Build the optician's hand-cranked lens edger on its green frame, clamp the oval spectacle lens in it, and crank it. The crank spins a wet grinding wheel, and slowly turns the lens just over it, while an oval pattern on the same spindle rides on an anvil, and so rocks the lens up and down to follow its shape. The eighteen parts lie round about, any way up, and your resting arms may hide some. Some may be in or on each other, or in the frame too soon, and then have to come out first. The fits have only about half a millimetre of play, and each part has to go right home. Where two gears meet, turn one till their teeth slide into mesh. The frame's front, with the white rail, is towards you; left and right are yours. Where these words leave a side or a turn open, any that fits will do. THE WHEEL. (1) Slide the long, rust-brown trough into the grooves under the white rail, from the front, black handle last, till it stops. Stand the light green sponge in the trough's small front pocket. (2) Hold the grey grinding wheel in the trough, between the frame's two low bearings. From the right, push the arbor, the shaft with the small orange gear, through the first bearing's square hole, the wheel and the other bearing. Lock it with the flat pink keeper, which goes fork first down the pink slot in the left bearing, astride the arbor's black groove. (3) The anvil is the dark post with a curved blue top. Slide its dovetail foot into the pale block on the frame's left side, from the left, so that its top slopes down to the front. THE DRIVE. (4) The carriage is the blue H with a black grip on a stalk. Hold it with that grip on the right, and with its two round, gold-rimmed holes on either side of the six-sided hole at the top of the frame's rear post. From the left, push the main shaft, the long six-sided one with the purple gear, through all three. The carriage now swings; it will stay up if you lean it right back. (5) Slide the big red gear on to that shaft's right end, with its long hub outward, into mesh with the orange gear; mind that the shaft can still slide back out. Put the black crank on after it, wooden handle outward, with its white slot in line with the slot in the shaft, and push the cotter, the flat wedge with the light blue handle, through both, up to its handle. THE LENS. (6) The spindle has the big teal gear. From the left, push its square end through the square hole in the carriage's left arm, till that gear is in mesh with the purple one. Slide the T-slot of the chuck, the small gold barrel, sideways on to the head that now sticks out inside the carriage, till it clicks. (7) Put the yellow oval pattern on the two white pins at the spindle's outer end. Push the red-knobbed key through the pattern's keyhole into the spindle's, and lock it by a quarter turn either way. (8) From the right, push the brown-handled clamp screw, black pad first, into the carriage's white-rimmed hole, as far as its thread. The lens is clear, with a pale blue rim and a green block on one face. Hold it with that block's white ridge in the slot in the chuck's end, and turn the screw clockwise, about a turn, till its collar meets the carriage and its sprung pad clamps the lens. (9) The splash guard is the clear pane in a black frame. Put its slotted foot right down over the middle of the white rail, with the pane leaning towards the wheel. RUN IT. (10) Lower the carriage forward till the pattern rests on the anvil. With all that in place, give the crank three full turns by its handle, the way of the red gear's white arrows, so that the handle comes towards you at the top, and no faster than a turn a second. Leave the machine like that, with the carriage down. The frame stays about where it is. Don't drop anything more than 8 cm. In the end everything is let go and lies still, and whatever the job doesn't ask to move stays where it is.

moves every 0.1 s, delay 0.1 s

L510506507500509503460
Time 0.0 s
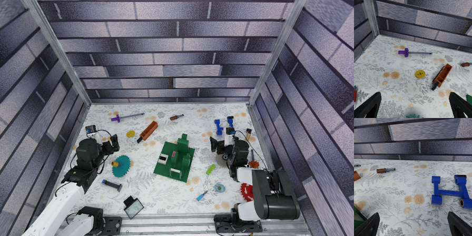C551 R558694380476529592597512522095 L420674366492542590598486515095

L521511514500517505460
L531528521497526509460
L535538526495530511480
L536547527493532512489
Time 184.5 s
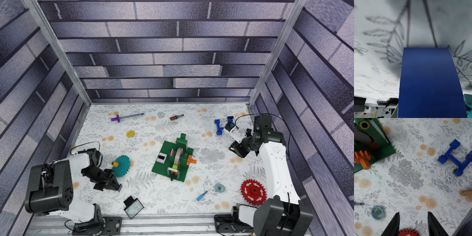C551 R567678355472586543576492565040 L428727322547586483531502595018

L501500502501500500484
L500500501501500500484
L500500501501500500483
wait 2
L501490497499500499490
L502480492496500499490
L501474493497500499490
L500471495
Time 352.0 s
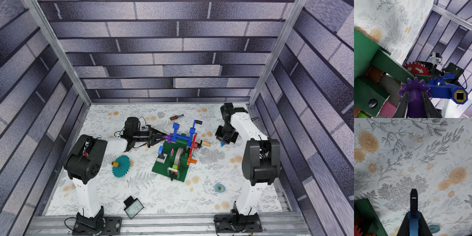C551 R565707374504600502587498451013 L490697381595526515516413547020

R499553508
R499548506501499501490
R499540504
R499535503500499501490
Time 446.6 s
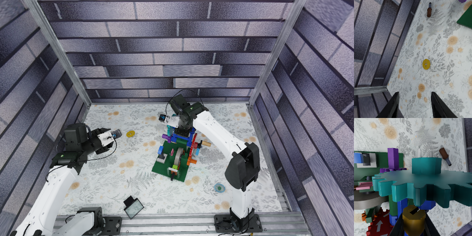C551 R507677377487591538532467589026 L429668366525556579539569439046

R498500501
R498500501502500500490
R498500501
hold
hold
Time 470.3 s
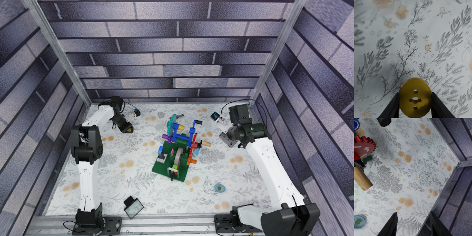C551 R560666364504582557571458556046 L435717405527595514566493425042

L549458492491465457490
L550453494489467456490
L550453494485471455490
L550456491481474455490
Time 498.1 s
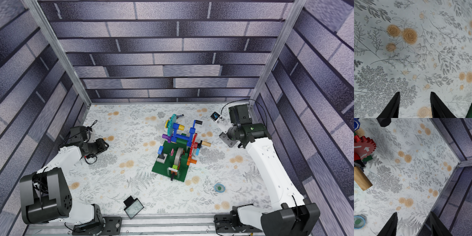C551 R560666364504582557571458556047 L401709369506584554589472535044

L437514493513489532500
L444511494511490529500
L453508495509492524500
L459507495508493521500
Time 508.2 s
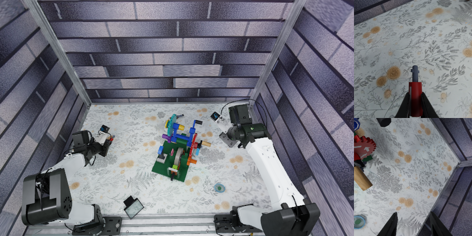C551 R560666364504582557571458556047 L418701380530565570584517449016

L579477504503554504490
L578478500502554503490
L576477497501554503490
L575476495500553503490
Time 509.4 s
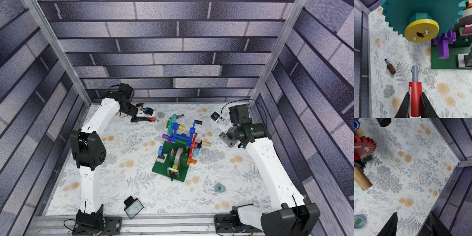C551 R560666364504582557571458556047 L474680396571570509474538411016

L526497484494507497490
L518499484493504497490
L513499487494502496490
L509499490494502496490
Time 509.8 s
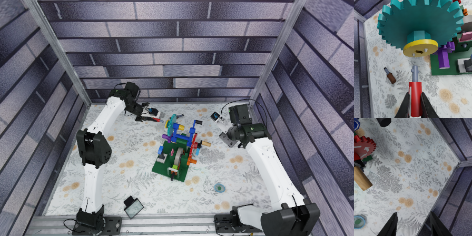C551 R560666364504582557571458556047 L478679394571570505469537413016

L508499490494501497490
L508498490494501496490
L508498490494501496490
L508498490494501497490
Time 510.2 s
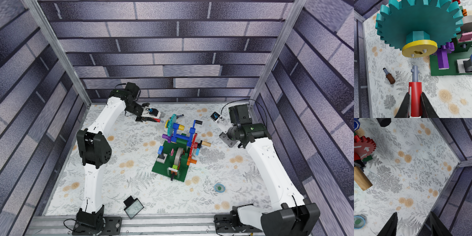C551 R560666364504582557571458556047 L479680394571570504470537412016

L506499491495501498490
L504500494497501499490
L502500497
hold
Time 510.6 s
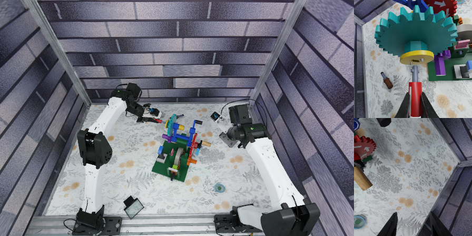C551 R560666364504582557571458556047 L481679392573568501469534411016

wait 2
L500502501500499501490
L500503502499498501490
L501504501
L502504500
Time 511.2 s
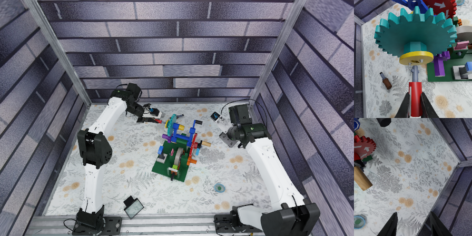C551 R560666364504582557571458556047 L481679391573568501470532410016

L501504500
hold
L500497503
L500496503
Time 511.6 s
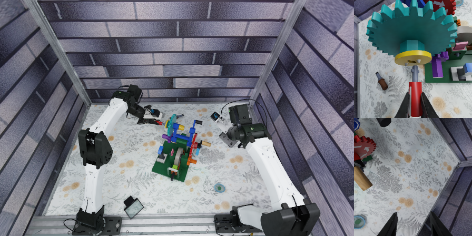C551 R560666364504582557571458556047 L481681391573569499470530409016

L500496502
L500496502
L499497501
L499496500
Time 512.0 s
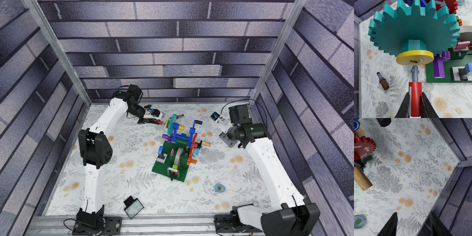C551 R560666364504582557571458556047 L481681391573568500471531410016

L499497500
L499496500
L499496500
L499496499
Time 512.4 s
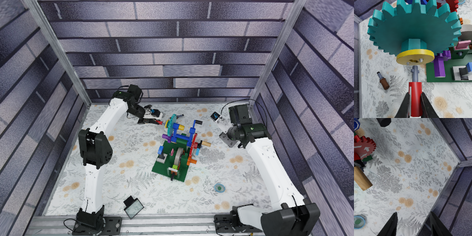C551 R560666364504582557571458556047 L481682392572569500471531410016

L499496499
L500497500
hold
hold
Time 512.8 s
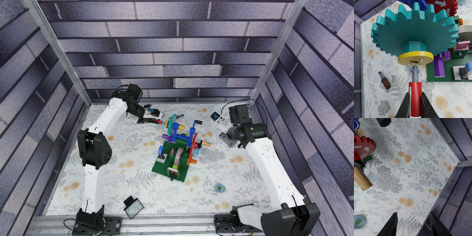C551 R560666364504582557571458556047 L481680391572569501471533410016

hold
L501501500
L503501500
L503501500
L502501500
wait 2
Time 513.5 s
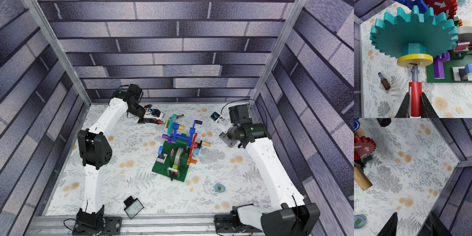C551 R560666364504582557571458556047 L482680391572569501470532410016

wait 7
L500500501
L500500502
hold
hold
L500504500
L499505499
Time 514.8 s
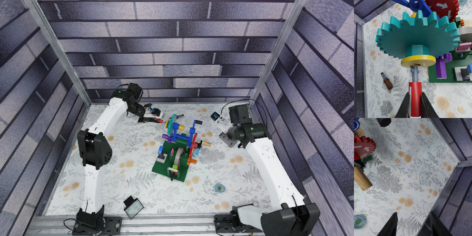C551 R560666364504582557571458556047 L482679392573569502471534411016

L499505500
L500505500
L500505500
L500504500
L500503500
L500502500
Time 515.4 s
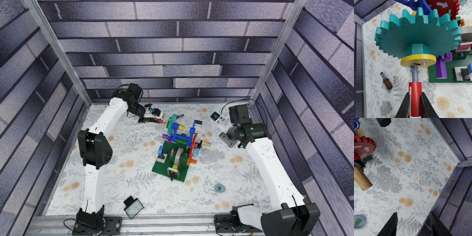C551 R560666364504582557571458556047 L482680392573569502471534411016

hold
hold
hold
hold
L500499499
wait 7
L500500498
L500500498
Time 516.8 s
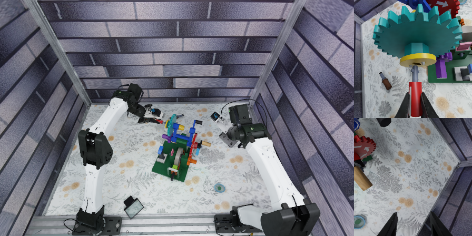C551 R560666364504582557571458556047 L482680392572569501471533410016

L500499498
L500496499
L500496499
L500496500
L500496500
L500496499
L500496500
L500496500
L500496499
L500496500
L500496500
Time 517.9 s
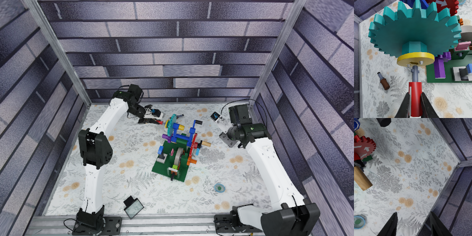C551 R560666364504582557571458556047 L482681391572569501471532410016

hold
hold
hold
L501499501
L501498500
L501498500
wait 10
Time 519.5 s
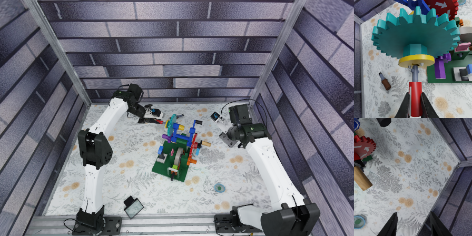C551 R560666364504582557571458556047 L482680391572569501471533410016

hold
L501499500
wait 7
L500501501500500499490
L499502501499500498490
L498503500
L499503499
L501503498
L502503497
L502503498
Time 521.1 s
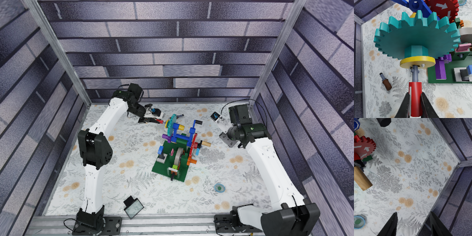C551 R560666364504582557571458556047 L482679391573569502471533410016

L503502498
L504501498
L504501497
L504502497
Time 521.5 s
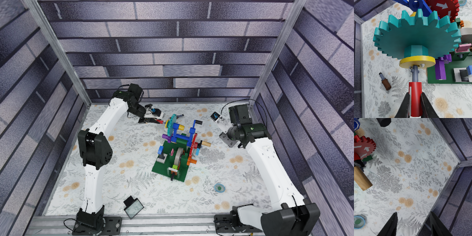C551 R560666364504582557571458556047 L482680391573569502471532410016

L504502497
L504502497
L504502497
L504502497
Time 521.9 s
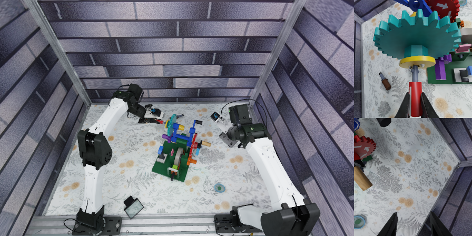C551 R560666364504582557571458556047 L482680391573569502472533410016

L504501497
L504501497
L504501497
L504501497
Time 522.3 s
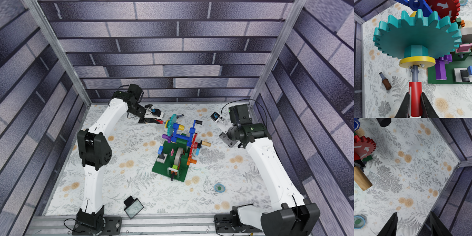C551 R560666364504582557571458556047 L482680391573569502472533410016

L500500500500500500490
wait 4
L500500499
L500499499
L501499498
L502499498
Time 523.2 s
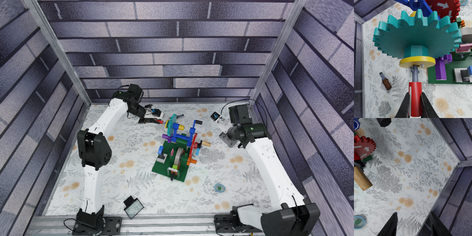C551 R560666364504582557571458556047 L482680391573569502472533410016

L502500498
L502499498
L502499498
L502500498
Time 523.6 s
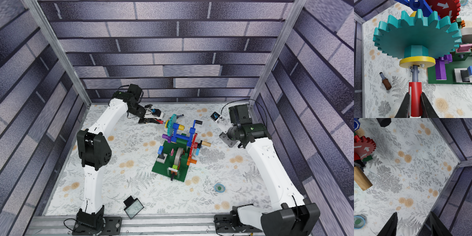C551 R560666364504582557571458556047 L482680391573568503472533410016

L502500498
L502500498
L502500498
L502500498
L502500498
L502500498
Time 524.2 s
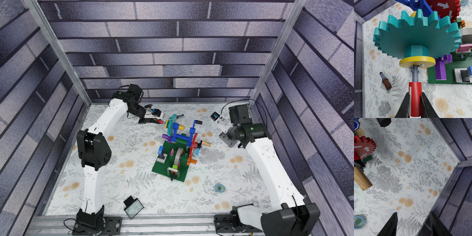C551 R560666364504582557571458556047 L482680391573569503472533410016

L502500499
L502500499
L502500499
L502500499
L503499499
L503499498
L504499498
L504499498
L504499497
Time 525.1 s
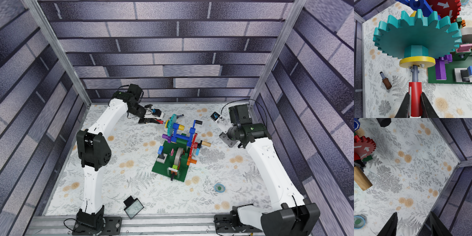C551 R560666364504582557571458556047 L482680391572569503472533410016

L504500497
L504500497
L504500497
L504500497
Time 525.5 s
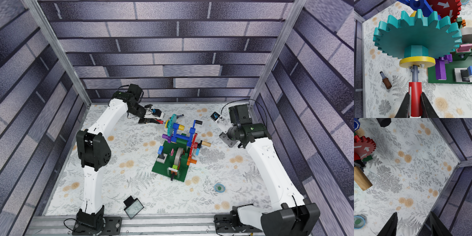C551 R560666364504582557571458556047 L482680391572569504473533410016

L504500498
L504500497
L502500498
L500500498
L498500498
L498500499
L496500501
L495500501
L495500501
L495500501
L496500501
L496500501
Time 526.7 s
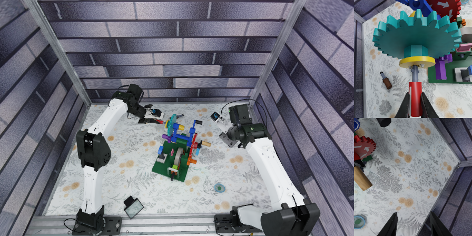C551 R560666364504582557571458556047 L482680391572569504472534410016

L496500501
L496500501
L496499502
L497499503
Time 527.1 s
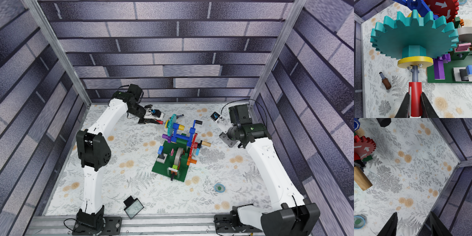C551 R560666364504582557571458556047 L482680390572569503471534410016

L497500503
L496503504
L496503505
L497503505
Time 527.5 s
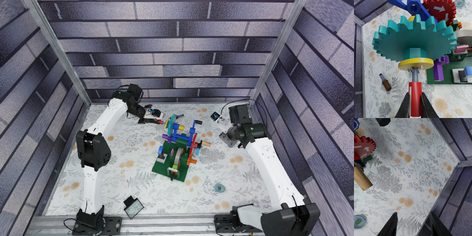C551 R560666364504582557571458556047 L482679390573568502471534410016

L498503504
L498503503
L498502503
L498502503
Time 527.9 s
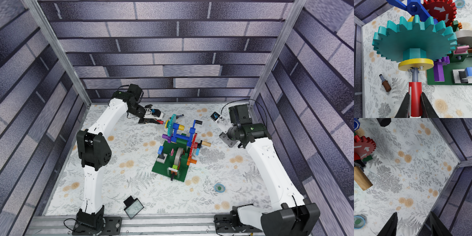C551 R560666364504582557571458556047 L482679390573568502471533410016

L498502503
L498502502
L498502502
L498502502
L498502501
L499502501
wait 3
L501501500
L502501500
L504501500
L505501499
L505500499
L504500500
L505500500
L505500499501499500490
L506500499
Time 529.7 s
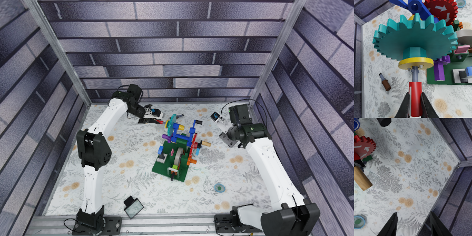C551 R560666364504582557571458556047 L482679391573568502472533410016

L507501498
L508499496
L509498495
L510498495
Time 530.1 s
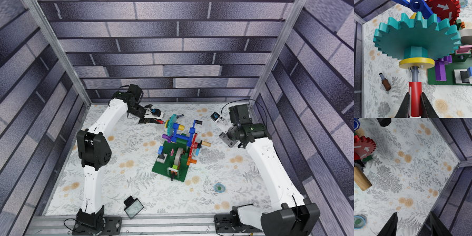C551 R560666364504582557571458556047 L483680391573568502473532409016

L512497495
L500500500500500500490
hold
hold
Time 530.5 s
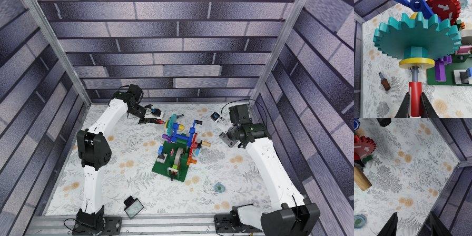C551 R560666364504582557571458556047 L483680391573568502473532409016

L502500499
L502499498500502499490
L501499498500503499490
L502498499
L505499498
L506499498
L506499498500500498490
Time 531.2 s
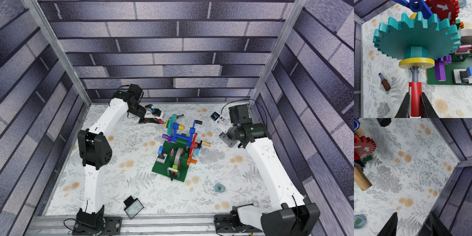C551 R560666364504582557571458556047 L483680391573568501472532409016

L507499497
L508499497
L509499496
L500500500500500500490
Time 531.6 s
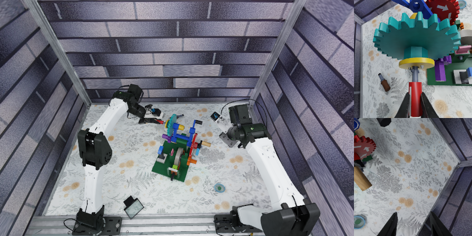C551 R560666364504582557571458556047 L483680391574567501473531409016

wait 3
L502497503505501497490
L505495505510503494490
L506496501511503494490
L506496498512503496490
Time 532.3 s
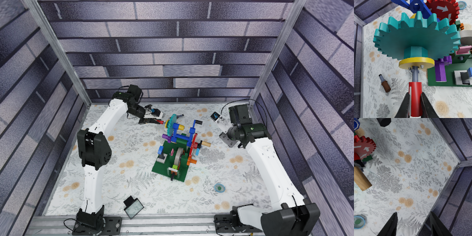C551 R560666364504582557571458556047 L483680391576564502473535410016

L505497493507503500490
L504499489501504502490
L505499488495504503490
L507498487491504503490
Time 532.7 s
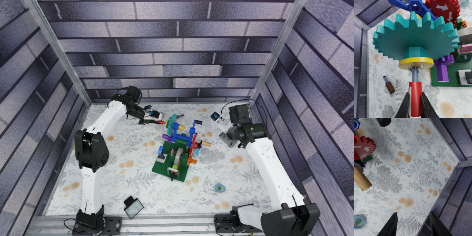C551 R560666364504582557571458556047 L483680390577564503471538412016

L506500490488502503490
L505503490486500503490
L506501491488499503490
L507499495490498503490
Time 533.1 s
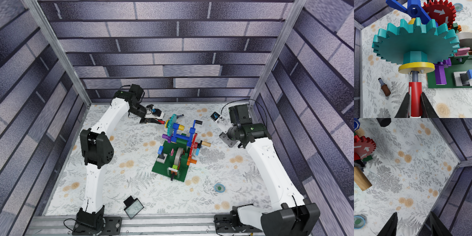C551 R560666364504582557571458556047 L485680390575566497469531410016

L508499498496498502490
L509498500501498500490
L511497501505499499490
L510497498507500499490
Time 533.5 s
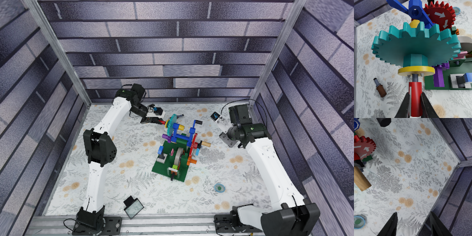C551 R560666364504582557571458556047 L485680390574567495470527408016

L509498496507501498490
L509498495506502498490
L509497496504502499490
L509497495503501500490
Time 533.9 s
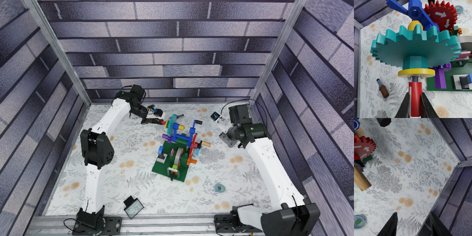C551 R560666364504582557571458556047 L487680390576565497470531410016

L507497496
L506497496
L500500500500500500490
hold
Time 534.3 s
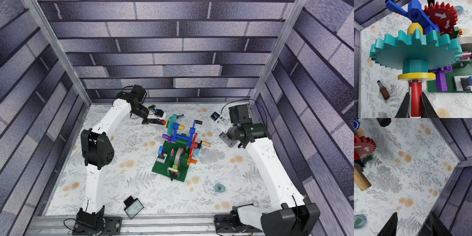C551 R560666364504582557571458556047 L487680390576565498470532410016

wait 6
L502500499
L502500499500499501490
L503500498
L504500498500499502490
L505499497
L506499497
L506499497
L506498497
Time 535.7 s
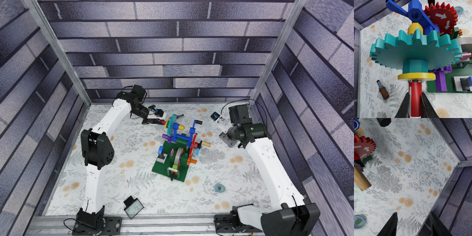C551 R560666364504582557571458556047 L487680390576565498471531409016

L506498497
L505498497
L503499498
L504499498
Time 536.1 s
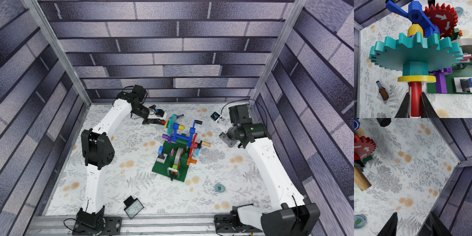C551 R560666364504582557571458556047 L488680389576565497471531409016

L503499498
L500500500500500500490
hold
hold
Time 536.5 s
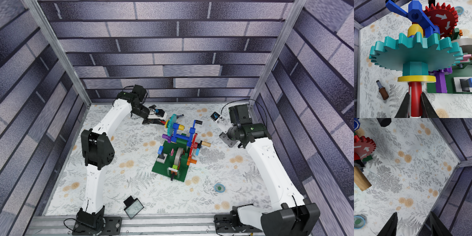C551 R560666364504582557571458556047 L488680389575566498471530409016

hold
L503496507509500497490
L505492515518500494490
L505490516525500491490
L505487517530499489490
L505486516532499488490
